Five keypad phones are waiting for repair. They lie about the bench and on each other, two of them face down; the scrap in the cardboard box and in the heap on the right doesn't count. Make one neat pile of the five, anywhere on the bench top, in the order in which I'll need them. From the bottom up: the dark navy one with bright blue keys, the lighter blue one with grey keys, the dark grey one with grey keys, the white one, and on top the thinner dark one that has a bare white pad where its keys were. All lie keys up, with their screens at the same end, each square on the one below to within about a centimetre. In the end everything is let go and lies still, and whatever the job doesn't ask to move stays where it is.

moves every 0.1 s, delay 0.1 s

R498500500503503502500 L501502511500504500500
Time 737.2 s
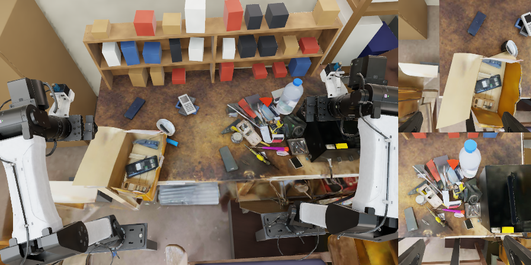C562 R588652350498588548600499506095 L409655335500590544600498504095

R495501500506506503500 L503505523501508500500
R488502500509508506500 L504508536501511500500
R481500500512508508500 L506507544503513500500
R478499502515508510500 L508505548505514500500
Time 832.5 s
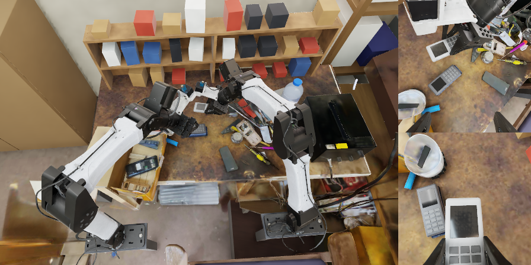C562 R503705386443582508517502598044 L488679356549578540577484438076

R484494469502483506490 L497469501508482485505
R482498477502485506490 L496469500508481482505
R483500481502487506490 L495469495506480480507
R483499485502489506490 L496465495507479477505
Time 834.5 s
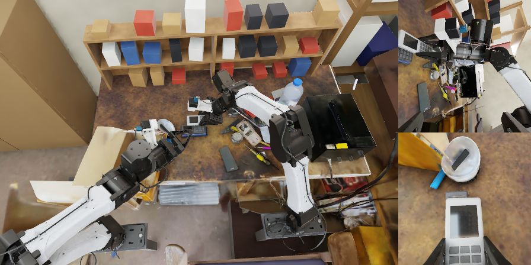C562 R496709376438579497495500600044 L488670336568525569538408497093

R498499497 L494477501503492471500
R499498499 L494477503505493476500
R499498500 L494476505506493481500
R499498500 L494480505506494484500
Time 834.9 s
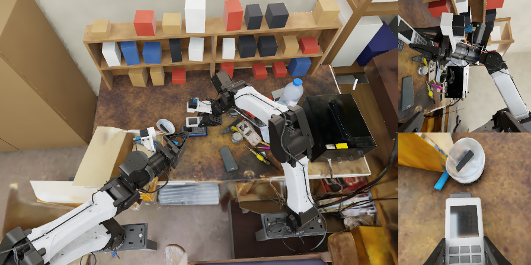C562 R495709375438578496494501600044 L487671334569514571518402502093

L494485504505494486500
L494487504505494487500
R499498500 L494485504505495489500
L493482505505495491500
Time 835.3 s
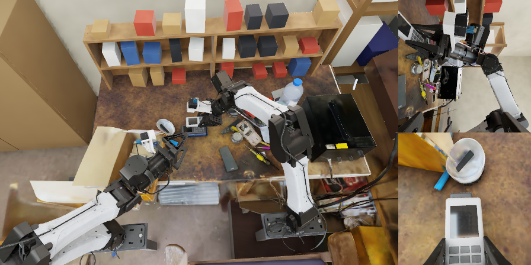C562 R495709375438578496494501600044 L488673334569509572509400504093

L493480504506495493500
L493482504506495494500
L493484504505495495500
L493485504505495496500
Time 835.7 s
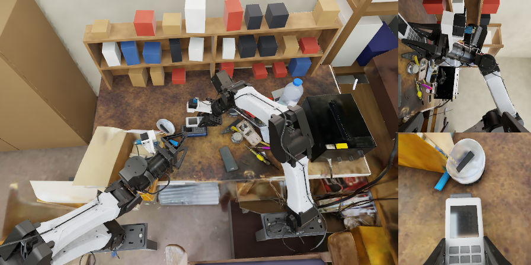C562 R495709374438578495494501600044 L488672334569506572506400503093

L493485504505495496500
L493486504505495496500
L493486504505495496500
L493486504505495496500
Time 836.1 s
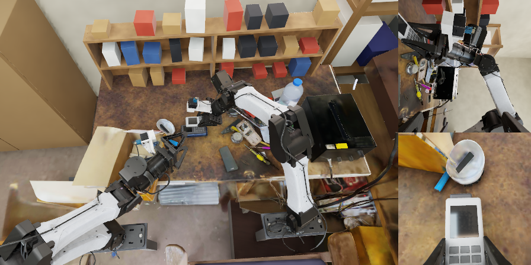C562 R495708375438578496494501600044 L488671334569506572505400503093

L493486504504495496500
L494487504504496496500
L494487504504496497500
L494487504504496497500
L494487504504495497500
L494487504504495497500
L494487504504496497500
L493487504504496497500
L493487504504496497500
R496508498 L493487504504495497500
R492514496 L493487504504495497500
R490519495500499499490 L493487505504495497500
R491522495 L493487504504496497500
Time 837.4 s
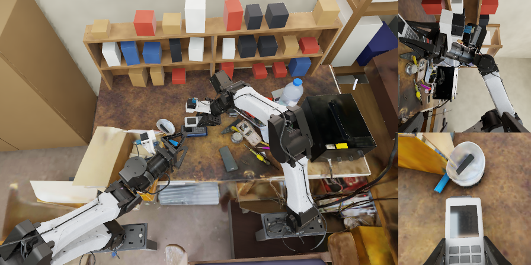C562 R493709374437578496493500600044 L488671334569506572505400503093

R496519497 L493487504504496497500
R499517499 L493487504504496497500
R500515500 L493487504504495497500
R499516500 L493487504504495497500
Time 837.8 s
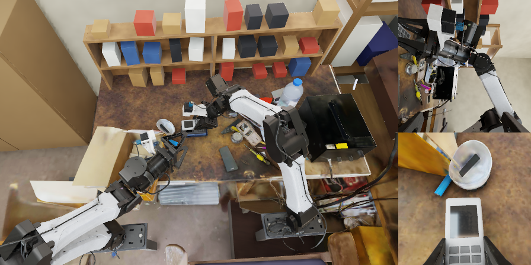C562 R491712373437578495491500600044 L488671334569506572505400503093

R498518498499502498490 L494487504504496497500
R498519498499502498490 L494487504504496497500
R499518498499502498490 L494487503504496497500
R501515500499503498490 L495487503504497497500
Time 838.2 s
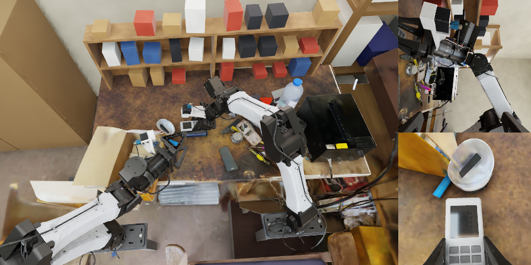C562 R489715373437577494490500600044 L488671334568506573505400503093

R503512500499503498490 L494487503504497497500
R504510500499503498490 L495487503504497497500
R504509500499502498490 L495487503504497497500
R504509500499502498490 L495487502504497497500
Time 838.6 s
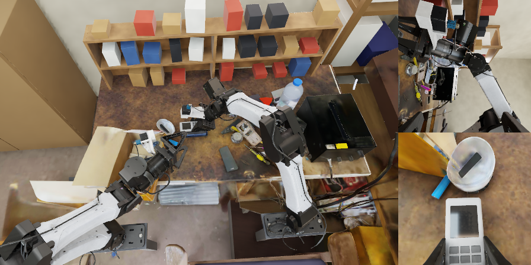C562 R488716373437577495491500600044 L487671334568506573505400503093

R504509500499502498490 L495487503504497497500
R504509500499502498490 L495487503504497497500
R504509500499502498490 L495487503504497497500
R504509500499502498490 L496487502504497497500
R504508499499502498490 L496487502504497497500
R504506500499502498490 L495487502504497497500
R503503501 L495488503504497497500
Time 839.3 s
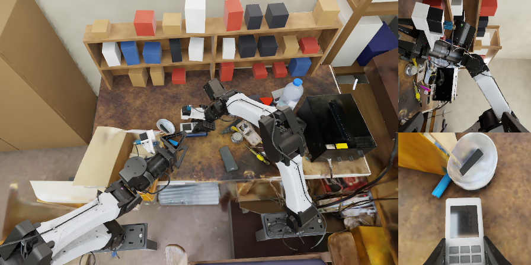C562 R489717372437578494491501600044 L487671334568505573505400503093

R502502502 L495488502504497497500
R502502502 L496489502503497497500
R502502502 L496490502503497498500
R502502502 L496491502503498498500
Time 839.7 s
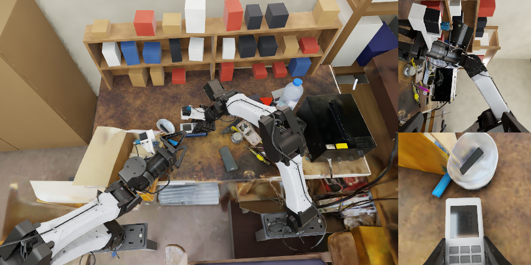C562 R489718372437578494492501600044 L487670335568504573504400502093

R502502502 L496491502503498498500
R502502502 L496491502503498498500
R502501501 L497491501503498498500
R502501501 L497491501503498498500
R502501501 L497491501503498498500
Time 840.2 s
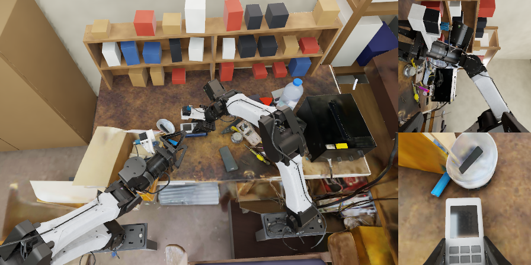C562 R489718373438578494492501600044 L487670335568504574504400502093

L496491502503498498500
L496491502503498498500
L497492502503498498500
L497493501502498498500
L497493501502498498500
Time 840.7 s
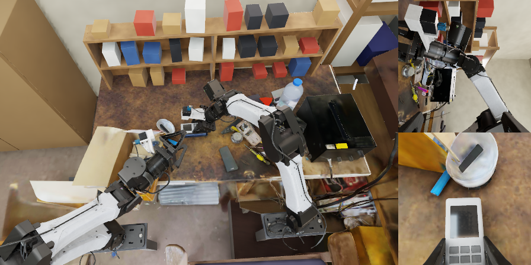C562 R489718373438578494493501600044 L487670335567503574503400501093

L497494501
L497494501
L497494501
L497495501
L497495501
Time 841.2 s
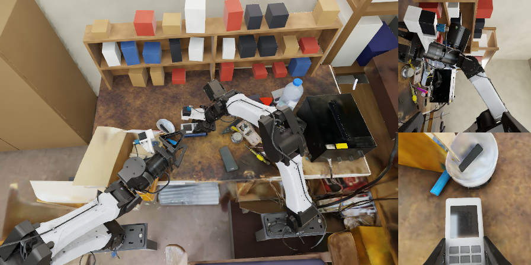C562 R489718373438578494493501600044 L487669335567503574503400501093

L498496501
L498497501
L498497501
L498497501
L498497501
L498497501
L499497501
L499497501
L499497501
L499497501
L499498501
L499498500
L499498500
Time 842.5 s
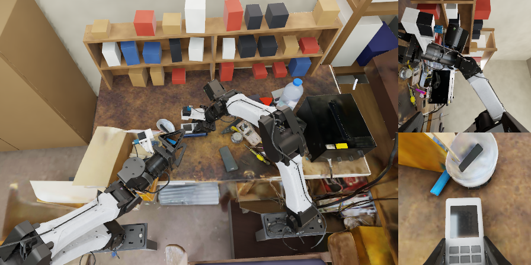C562 R489718373438578494493501600044 L486668335566501575502400500093

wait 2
R500500501
R500501502
R500502502
R499502501
R499503501
R499503501
R500503501500500500523
R500503501500500500523
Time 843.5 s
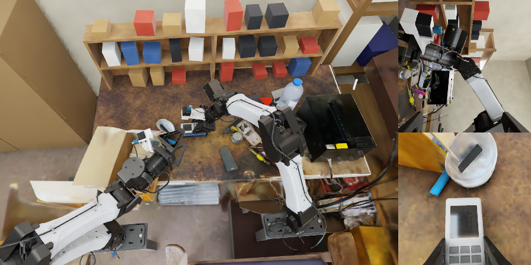C562 R489718373438578495493501600044 L486668335566501575502400500093

R500503500500500500516
R500503499
R501504499
R501503499
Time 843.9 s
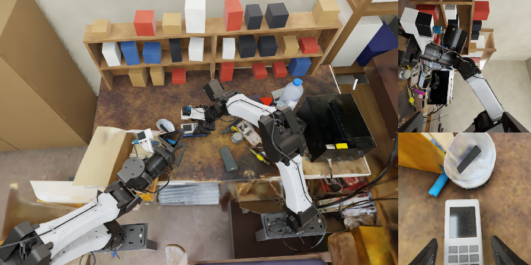C562 R489718373438578496493500600066 L486668335566501575502400500093

R502490499
R504477499
R508466496497506495500
R511456494496513493500
R517455489496519491500
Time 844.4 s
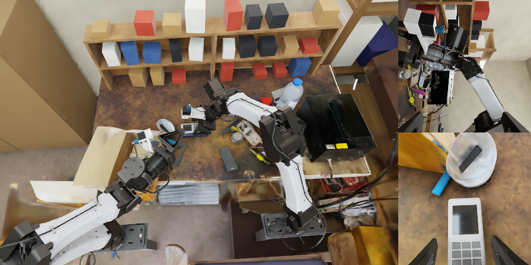C562 R490716372440579495495503600066 L486668335566501575502400500093

R521460486496523490500
R525474478495525488500
R527487474494526487500
R529494473494527488500
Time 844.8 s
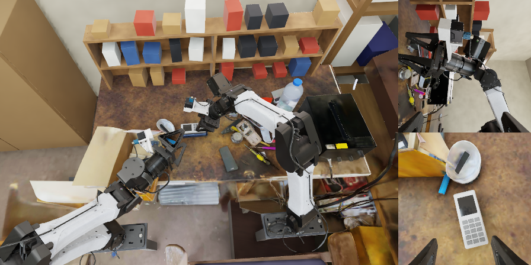C562 R496704368446584504516506598066 L486668335566501575502400500093

R530494475496528489500
R530492478498529491496
R529490480501529492500
R528492480502530493500
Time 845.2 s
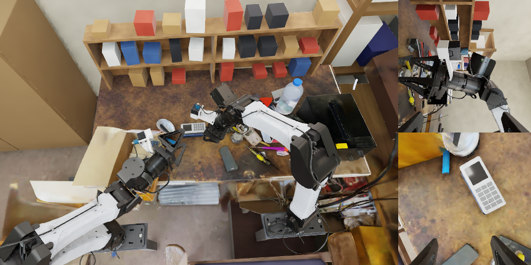C562 R506703358458590510542509590064 L486668335566501575502400500093

R528495480503530494500
R529499480504530496500
R529500481505531497500
R529502482507531498500
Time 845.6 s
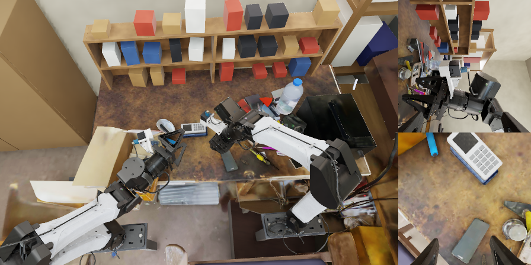C562 R515704347468593520565506576062 L486668335566501575502400500093

R527503484508531499500
R526508487509530501500
R523510491510528502500
R517507497510523502500
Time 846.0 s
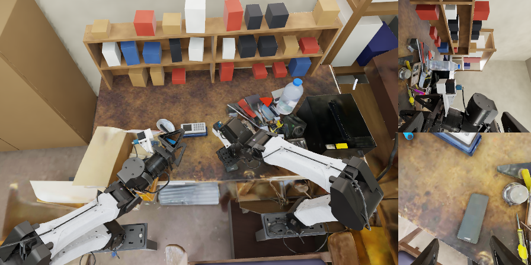C562 R524707338478593530582502557062 L486668335566501575502400500093

R509506504509519503500
R503506509509515503500
R502507508508511503500
R501507507507509502500
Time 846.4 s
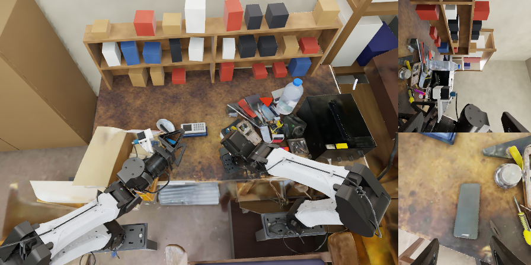C562 R527712335482591538591500542062 L486668335566501575502400500093

R500502507506506501500
R499501508506505501500
R500503507505505501500
R502507505505505500500
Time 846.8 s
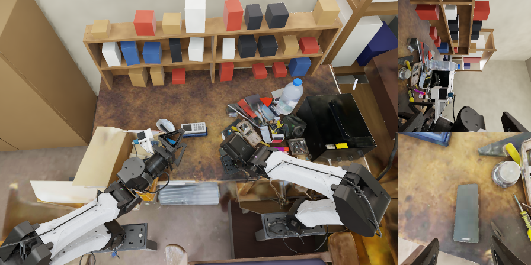C562 R528714336483590541593501538062 L486668335566501575502400500093

R502506504504504499500
R501505504504503499500
R501504505504503499500
R501503505504503499500
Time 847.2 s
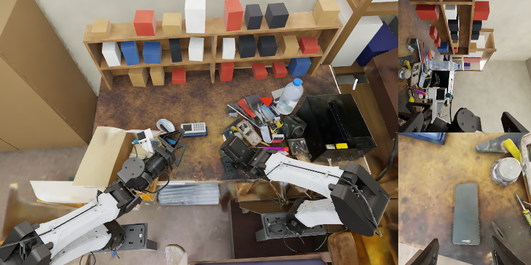C562 R528716336483589543594502534062 L486668335566501575502400500093

R501502504504502498500
R501500504503502498500
R502500504503501498500
R502500504503501498500
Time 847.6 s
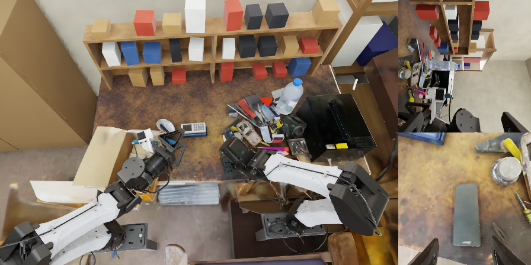C562 R528716336483588543594502533062 L486668335566501575502400500093

R502500504503501498500
R502500504503501498500
R502500504503501498500
R502500504503501498500
R502501503502501498500
R501501502
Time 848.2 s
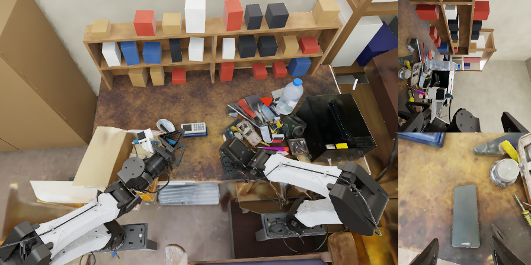C562 R528716337484588545594501533062 L486668335566501575502400500093

hold
hold
hold
hold
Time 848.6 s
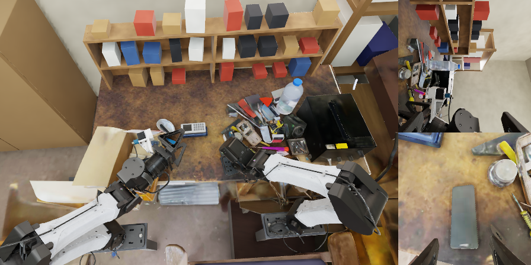C562 R528717337485588545595500532062 L486668335566501575502400500093

R500509501
R500517502500501500500
R500522502499501501500
R499519503
R497509505501501503500
